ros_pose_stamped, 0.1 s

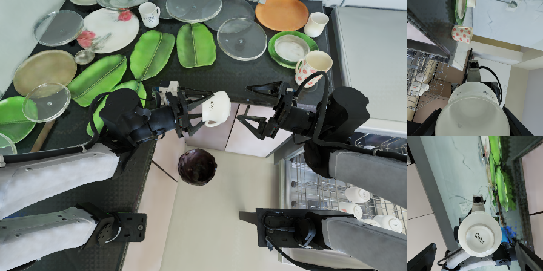R 285 -95 168, 37 93 -6, -26 4 -96, 91. L 282 -1 164, 41 -91 -10, 22 -1 98, 69. Camera 54 -3 553, 36 2 -93, 2 -100 -1
right_pose: {position: {x: 0.2849, y: -0.0948, z: 0.1676}, orientation: {x: -0.693, y: 0.228, z: -0.040, w: 0.683}}
right_gripper: {position: 0.0908}
left_pose: {position: {x: 0.2822, y: -0.0009, z: 0.1640}, orientation: {x: 0.708, y: 0.225, z: 0.077, w: 0.665}}
left_gripper: {position: 0.0693}

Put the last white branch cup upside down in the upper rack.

right_pose: {position: {x: 0.2852, y: -0.0889, z: 0.1664}, orientation: {x: -0.695, y: 0.225, z: -0.042, w: 0.681}}
right_gripper: {position: 0.0914}
left_gripper: {position: 0.0643}
